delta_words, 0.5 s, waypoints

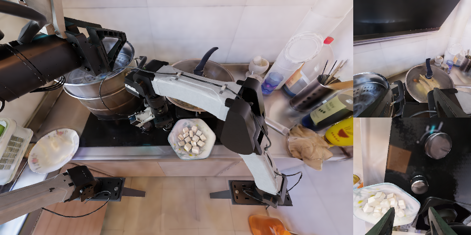R -59 465 276, 6 100 6, -32 -4 95, 52. L -138 128 281, 50 12 86, 86 1 -50, 64. Camera 569, -1 85 53, 100 1 0

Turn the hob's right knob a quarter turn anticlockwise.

R left 1 up 6 near 2 tipaway 1 tipleft 1 close 1 L right 0 tipaway 0 open 1
